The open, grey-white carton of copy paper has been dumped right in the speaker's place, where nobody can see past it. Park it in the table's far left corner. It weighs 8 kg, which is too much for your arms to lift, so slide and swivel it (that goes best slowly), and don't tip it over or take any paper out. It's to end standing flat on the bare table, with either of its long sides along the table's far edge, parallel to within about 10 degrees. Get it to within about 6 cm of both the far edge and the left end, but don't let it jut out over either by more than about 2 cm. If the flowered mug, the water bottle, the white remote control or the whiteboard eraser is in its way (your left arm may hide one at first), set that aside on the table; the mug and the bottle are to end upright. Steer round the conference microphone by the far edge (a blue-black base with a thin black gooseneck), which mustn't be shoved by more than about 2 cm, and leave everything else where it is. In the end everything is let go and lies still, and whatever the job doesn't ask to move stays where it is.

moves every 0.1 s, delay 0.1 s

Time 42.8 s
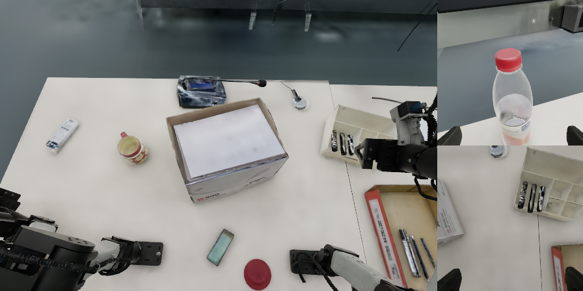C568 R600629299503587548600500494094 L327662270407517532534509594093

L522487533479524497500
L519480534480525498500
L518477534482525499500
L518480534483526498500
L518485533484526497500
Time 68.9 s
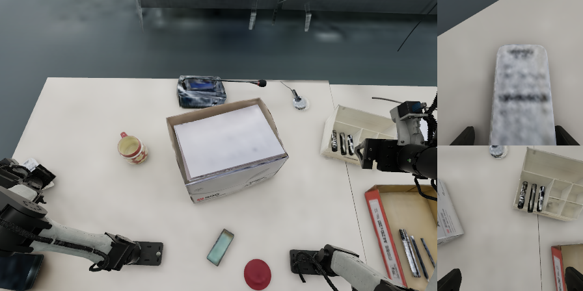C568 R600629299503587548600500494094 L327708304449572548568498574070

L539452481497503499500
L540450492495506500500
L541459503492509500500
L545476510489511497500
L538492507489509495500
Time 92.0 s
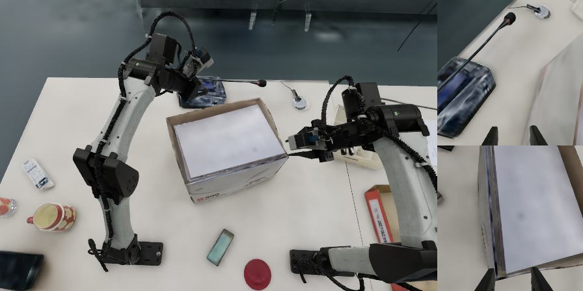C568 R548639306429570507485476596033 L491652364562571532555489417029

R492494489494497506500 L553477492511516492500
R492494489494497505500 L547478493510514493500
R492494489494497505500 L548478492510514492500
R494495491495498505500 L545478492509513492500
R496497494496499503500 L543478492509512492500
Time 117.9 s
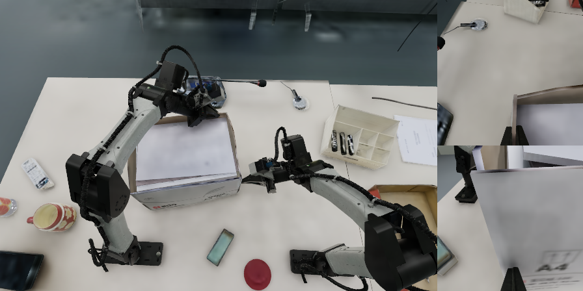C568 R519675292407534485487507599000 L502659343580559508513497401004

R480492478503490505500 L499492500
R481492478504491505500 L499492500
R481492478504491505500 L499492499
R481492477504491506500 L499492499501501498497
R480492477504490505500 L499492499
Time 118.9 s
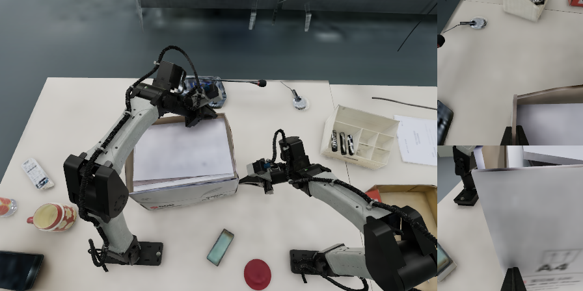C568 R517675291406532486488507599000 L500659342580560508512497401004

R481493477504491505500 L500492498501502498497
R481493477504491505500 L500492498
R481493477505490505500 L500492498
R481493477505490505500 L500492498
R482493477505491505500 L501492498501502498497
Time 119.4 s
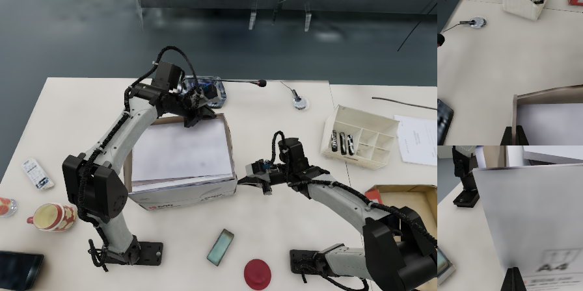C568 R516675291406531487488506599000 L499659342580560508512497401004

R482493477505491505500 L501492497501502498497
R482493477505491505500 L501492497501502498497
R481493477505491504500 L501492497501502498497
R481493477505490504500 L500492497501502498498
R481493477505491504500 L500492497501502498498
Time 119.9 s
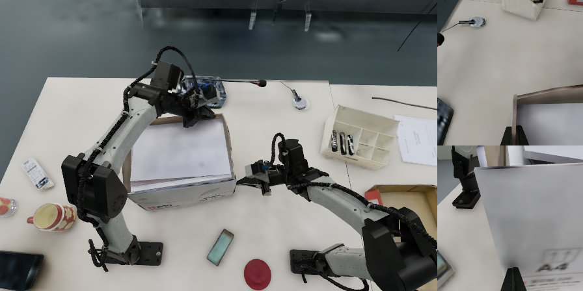C568 R515675290406531488489506599000 L498659342580560507512497401004

R481493477505491505500 L501492497501502497498
R481493477505491505500 L501492497501503497498
R481493477505491505500 L501492497501503497498
R481493477505491504500 L501492497501503497498
R482493478505491504500 L501492497501503497498
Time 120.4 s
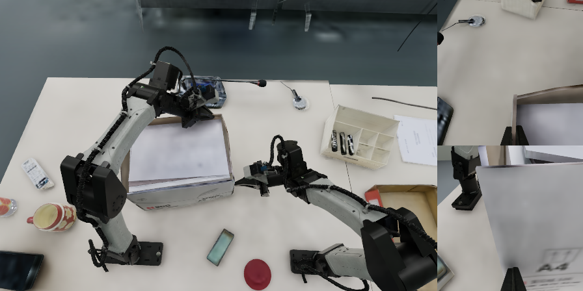C568 R514675290405530488489506599000 L497659341580560507511497401004

R482493478505491504500 L502492497501503497498
R482493478505491504500 L502492497501503497498
R482493478505491504500 L502492496501503497498
R482493478505492504500 L502492496500503497498
R482493478505492505500 L502492496500503497498
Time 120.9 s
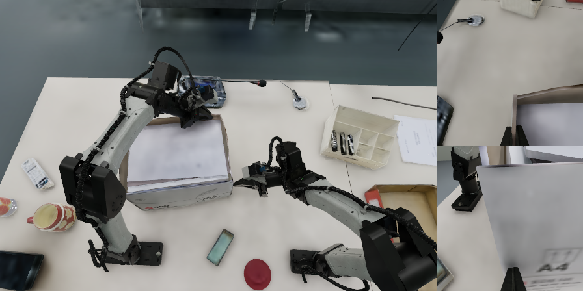C568 R513675289405530488490506599000 L497659341580560506510497401004

R482493478505492505500 L502492496500503497498
R482493479505492504500 L502492496501503497498
R482493478505492504500 L502492496500503497498
R482493478505492504500 L502492496500503497498
R482493479505492504500 L502492496501503497498
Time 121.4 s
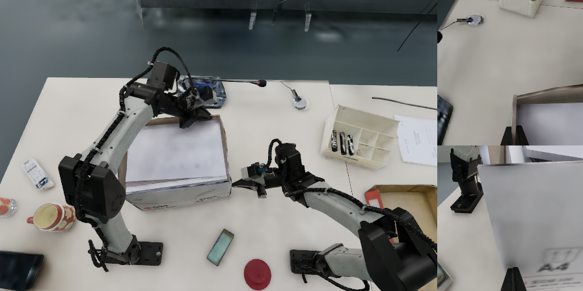C568 R512675289405529489490506599000 L496659341579560506510497401004

R482493479505492504500 L503492496501503497498
R482493479505492504500 L503492496500503497498
R482494479506492504500 L503492496500503497498
R482494479506492504500 L503492496501503496498
R482493479506492504500 L503492496501503496498
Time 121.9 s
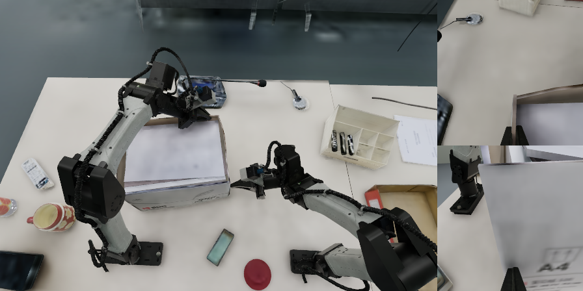C568 R511675288405528490491506599000 L495659340579561506509497400004

R482493479506492504500 L503492496501503496498
R482493480506492504500 L503492496501503496498
R482493480506492504500 L503492496501504496498
R482493480506492505500 L503492496501504496498
R482493480506492505500 L503492496501504496498
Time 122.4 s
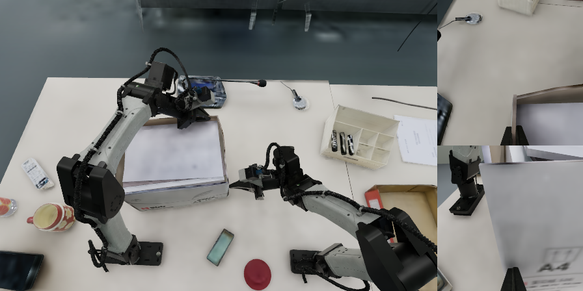C568 R510675288404528490491505599000 L494659340579561505509497400004

R482493480506493505500 L503492496501504496498
R483493481506492504500 L503492496501503496498
R483493481506492504500 L504492496501503496498
R484493481505492504500 L505492497501503496498
R484493482505492504500 L505492497501503496498
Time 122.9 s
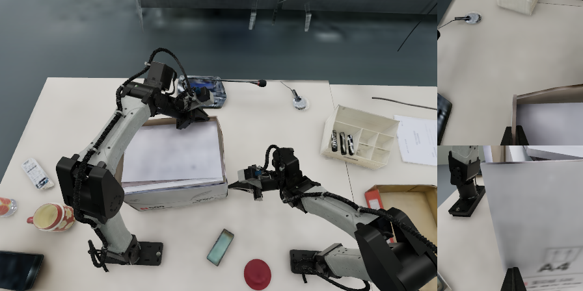C568 R509675288404527491492505600000 L494659340579561505508497400004

R484493482505492504500 L505492497501503496498
R484493482505492504500 L505492497501503496498
R485493482505492504500 L505492497501503496498
R485493482505492504500 L505492497501503496498
R484493483505491504500 L505493497501503496498
R484493483505491504500 L506493497501503497498
R484493484505491504500 L506494497500503497498
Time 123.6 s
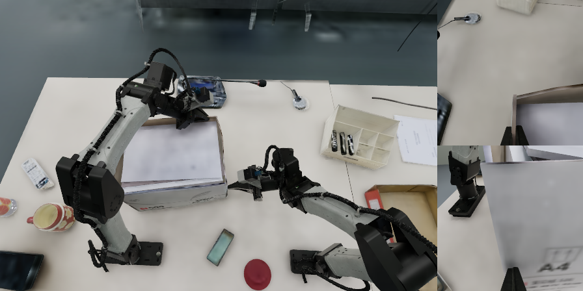C568 R509675287404527491492505600000 L494659340579561504508497400004

R483493485505491504500 L507494497500503497498
R483493486505491504500 L507494498500503497498
R482493487505490504500 L508495498500503497498
R481492487505490504500 L508495497501503497498
R480492487505491504500 L508495497501504496498
R480492487505492504500 L509496496500504497498
R480492487505492504500 L509496496500504497498
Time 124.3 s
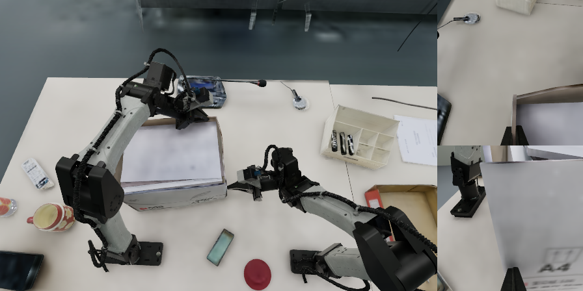C568 R508675287404527490491506599000 L493659339579561504507497400004

R479492487505492504500 L509496496501504497498
R479492487505492504500 L510496495501504497498
R479492487505492504500 L511497495500505497498
R478492487505492504500 L511497495500505497498
R477492486505493504500 L511497494501505497498
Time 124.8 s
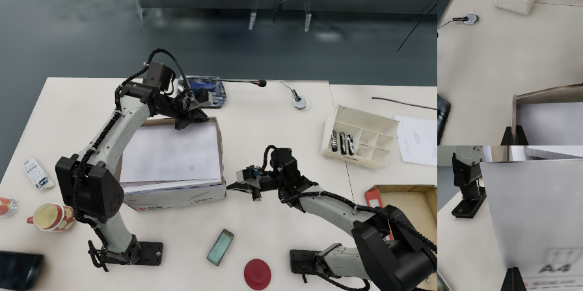C568 R508675287404526489490506599000 L493659339580560503507497400004

R477492487505493504500 L512497494500505497498
R478492487505493504500 L513498494500505497498
R478492488506494505500 L514498495501505497498
R478492488506494505500 L514498495501505497498
R478492488506494505500 L515498494501505497498
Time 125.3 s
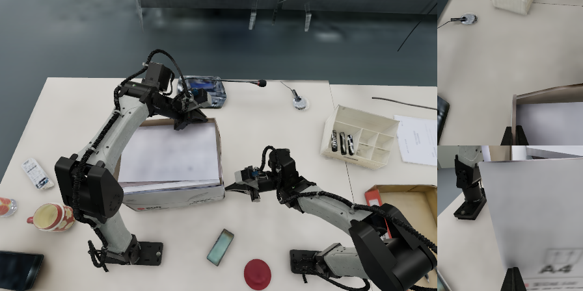C568 R506675286404525487488508599000 L492659338580560502505497400004

R478491489507495504500 L515498494501505497498
R478492490508496504500 L515498494501505497498
R478492490508496504500 L515498494501505497498
R477492491508496505500 L514498494501505497498
R477492491508497505500 L514498494501505497498
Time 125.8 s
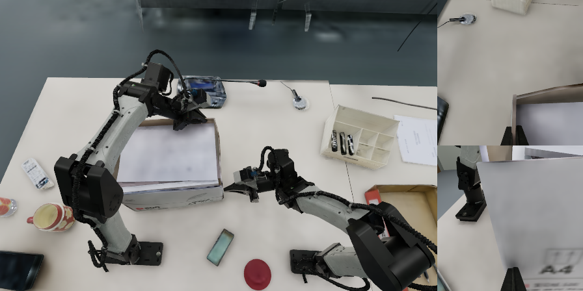C568 R505675285404524486487509599000 L492659338580560501504497400004

R478492492508497505500 L515498494501505497498
R478492493509498504500 L515498494501505497498
R478492493509498504500 L515498494501505497498
R477492494509498504500 L515498493501505497498
R477492494509498504500 L512498494500505497498
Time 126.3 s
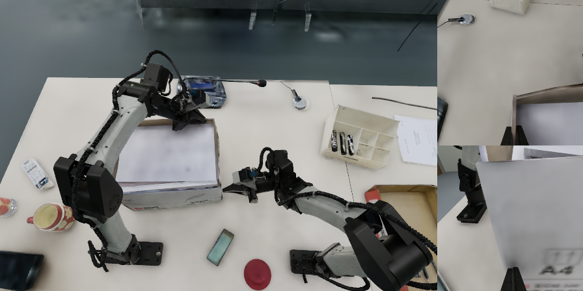C568 R505675285404523485487509599000 L491659337580560501504497400004

R476492494509499504500 L512498494500505497498
R476492495509499504500 L512498494500505497498
R477492495510499504500 L512498494500505497498
R478492496510500504500 L513498494500505497498
R478492496510500505500 L513498494500505497498
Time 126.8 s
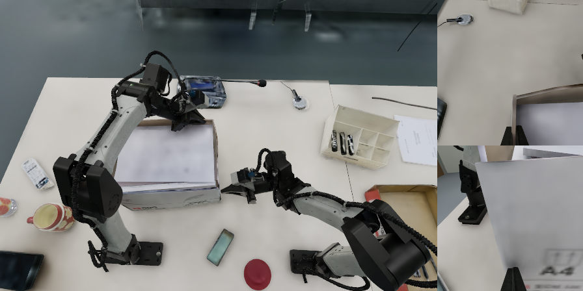C568 R503675284404523484486510599000 L491659337580560500502497400004

R477492496510500505500 L512498494500505497498
R477492496510501505500 L512498494500505497498
R477492496510501504500 L512498494500505497498
R478492496510501504500 L512498494500505497498
R478492497510501504500 L512498494500504497498
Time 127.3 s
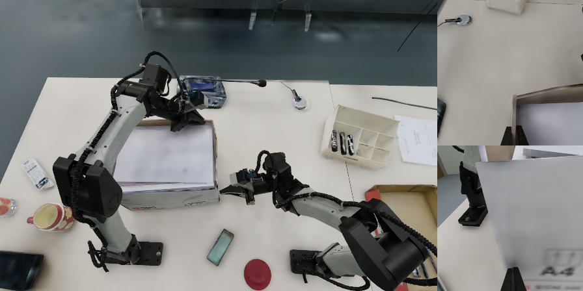C568 R502675283404521484486510599000 L490659336580559499501497400004

R478492497510501504500 L512498494500505497498
R477492496510501504500 L512498493500505497498
R477492496510502504500 L511498493500505497498
R478492497510502505500 L512498493500505497498
R478492497510502505500 L512498494500504497498
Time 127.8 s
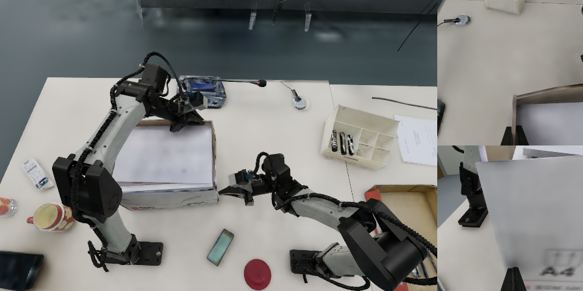C568 R501675283403521485487511599000 L490659336580559498500497400004

R478492497510502505500 L512498494500504497498
R478492497510502504500 L511498493500505497498
R477492497510502504500 L511498493500505497498
R477492496510502504500 L510498493500505497498
R477492497510502504500 L510498493500505497498
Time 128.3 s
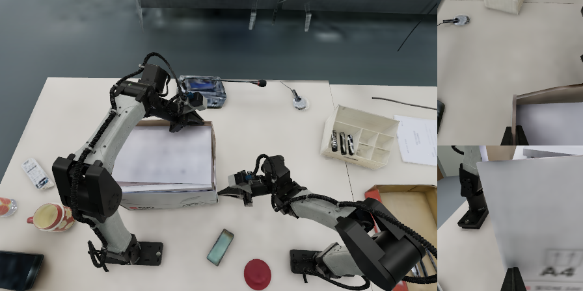C568 R501675282403520485487510599000 L490659335581559498500497400004

R478492497510502505500 L511498494500504497498
R478492498510502505500 L510498494500504498498
R478492498510502505500 L510498494500504498498
R478492498510503504500 L510498493500504498498
R478492498510503504500 L510498493500504497498
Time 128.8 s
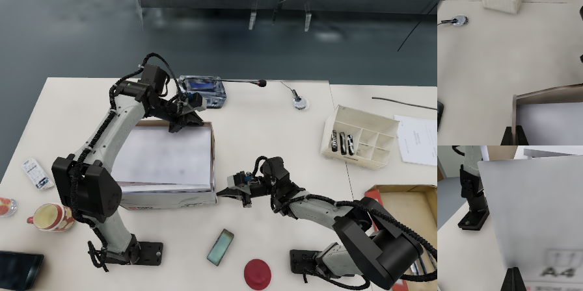C568 R500675282403519485487510599000 L489659335581559497499497400004

R478492498510503504500 L510498493499504497498
R478492498510503504500 L510498493499504497498
R478492498510503505500 L509498493499504497498
R477492498510503505500 L509498493499504497498
R478492499509504505500 L509498493499504498498
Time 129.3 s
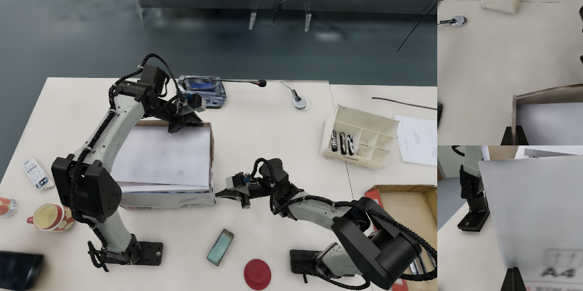C568 R499675281403519486487510599000 L489659334581559496498497400004

R478492499509504504500 L509498493499504498498
R479492499509504504500 L509498493499504497498
R479492500509504504500 L509498493499504497498
R479493500509504504500 L509498494499504497498
R479493500509504504500 L509498493499504497498
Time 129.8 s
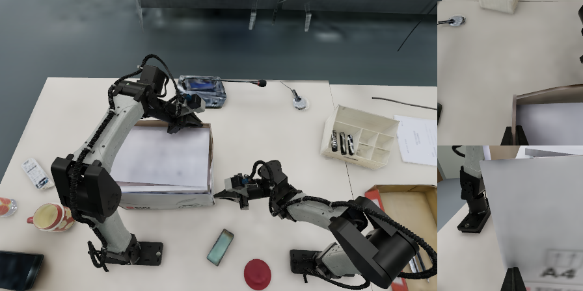C568 R498676280403518486488510599000 L489659334581559496497497400004

R478493500509505504500 L508498493499504497498
R478493500509505504500 L508498493499504497498
R479493500509505504500 L508497493499504498498
R479493501508505504500 L509497494499504497498
R480493501508505504500 L509497494499504497498
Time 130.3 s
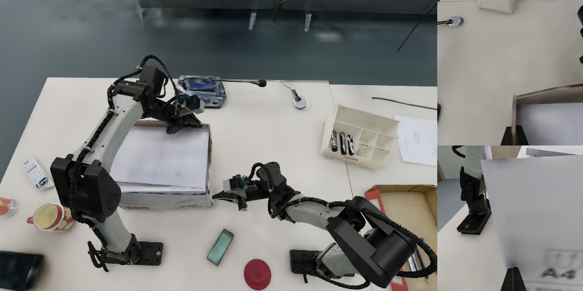C568 R497676279402518487488509599000 L488659333581559495495498400004

R480493501508505504500 L509497494499504497498
R479493501508505504500 L508497494499504497498
R479493501508505504500 L508497494499504497498
R479493502508506504500 L508497495499504497498
R480493502508506504500 L508497495499503497498
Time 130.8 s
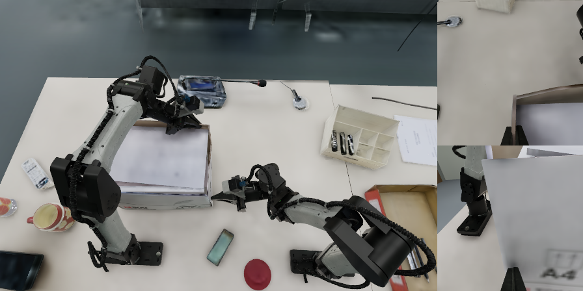C568 R496676279402517487488509599000 L488659332580559494494498400004

R480493503508506504500 L508497495499503497498
R480493503508506504500 L508497495499503497498
R480493503508506504500 L507497495499503497498
R479493503508506504500 L507497494499503497498
R479493503507507504500 L507497494499504497498
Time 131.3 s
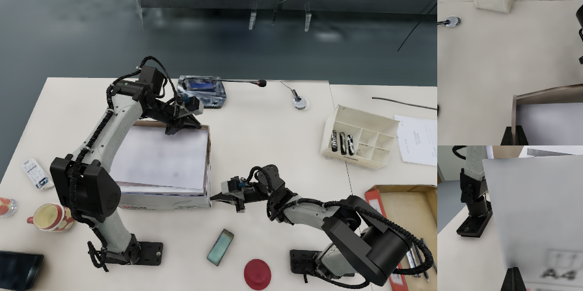C568 R495676278402516487488509599000 L487659332580559493493498400004

R480493503507507504500 L507497495499503497498
R481493504507507504500 L508497495499503497498
R482493505507506504500 L508497496499503497498
R482493505507506503500 L508497496499502497498
R482493505507506503500 L508497496499502497498
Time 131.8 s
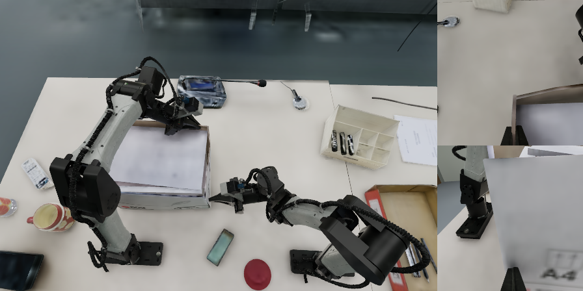C568 R494676278402515488489508599000 L487659332580559493493498400004

R483493505507506503500 L508497496499502497498
R483493505507506503500 L508497496498502497498
R483493505507506503500 L508497496498502497498
R483493505507506503500 L508496496499502497498
R483493505507506503500 L508495497499502497498
R482492505507506504500 L508495497499502497498
R481492504507506504500 L507494497499503497498
R480492504507506504500 L507493496500503497498
R480492504507506504500 L506492496500503497498
R480492504508506504500 L506492497500503497498
R480491504508506504500 L506491497500503497498
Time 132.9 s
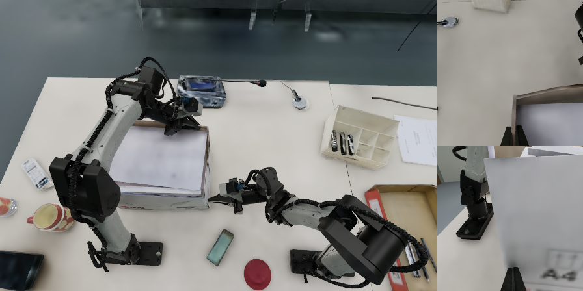C568 R493676277402515488489508599000 L487659331580559492492498400004

R480491504507506504500 L506490497500502497498
R480490505507506504500 L506489498500502497498
R480490505507506504500 L506489498501502497498
R479490505507507504500 L506488498501502497498
R479490505507507504500 L505487498501502497498
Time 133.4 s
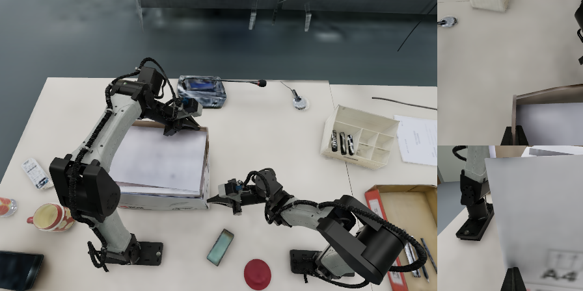C568 R492676277402515488489508599000 L487659331580560492491498400004

R479489505507507504500 L505487498501502497498
R479489506508507505500 L505486498501502496498
R480489506507506505500 L505485499501502496498
R480488507508506505500 L505484499502502496498
R480488507507507505500 L505484499502502496498
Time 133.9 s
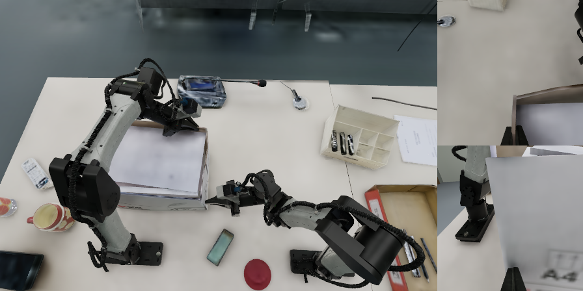C568 R491676276402515489490508599000 L486659330579560491490498401004

R479488507507507505500 L505483499502502496498
R479487507507507505500 L504482499502502496498
R479487508507507505500 L504482500502502496498
R480487508507507505500 L505482500502501496498
R480487508507507505500 L504483500502501495498
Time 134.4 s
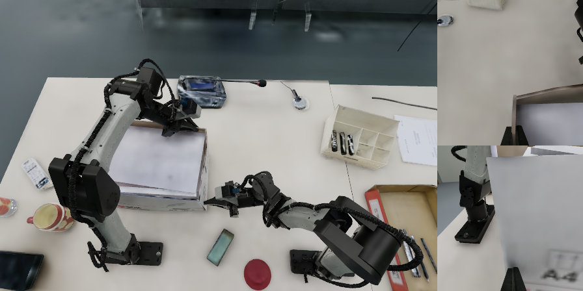C568 R490676275402515489490508599000 L485659329579560490489498401004

R480487509507507505500 L504483500502501495498
R479487509507507505500 L504483500502501495498
R478488509507507505500 L505483499502502495498
R478487509507508505500 L504483499502502495498
R478487509507508505500 L504483499502502495498
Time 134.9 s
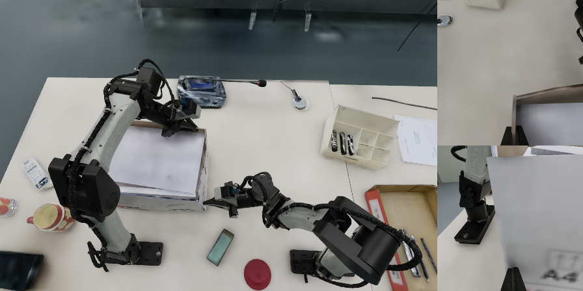C568 R490676275402514489490507599000 L485659329579561490488498401004

R478487509507508505500 L504483499502502495498
R479487510507508505500 L504483500501501495498
R479487511507508505500 L504483500501501495498
R479487511507508505500 L504483500501501495498
R479487511506508505500 L504483500501501494498
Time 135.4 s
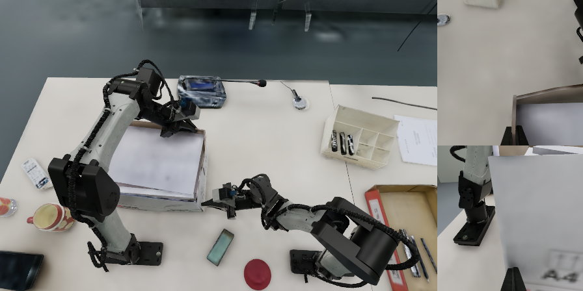C568 R488676274402514490491507599000 L485659328578561489487498401004

R479487511506508504500 L504483500501501494498
R479487511506508504500 L503483500501501494498
R478487511506508504500 L503483500501501494498
R478487512506508504500 L503483500501501494498
R478487512506508505500 L503483500501501494498
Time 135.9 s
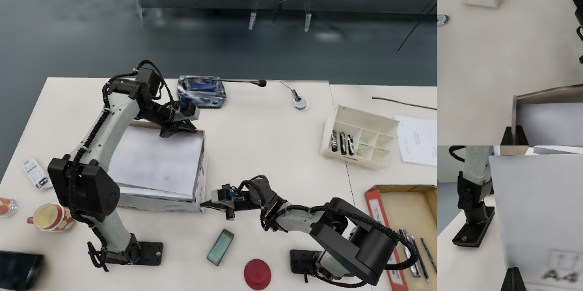C568 R487676274401514491492506599000 L484659328578562488486498401004

R478487512506508505500 L503483500501501494498
R478487512506508505500 L503483500501501494498
R478487512506508504500 L502483500501501494498
R478487512506508504500 L503483500501501494498
R478487513506508504500 L502483500501501494498
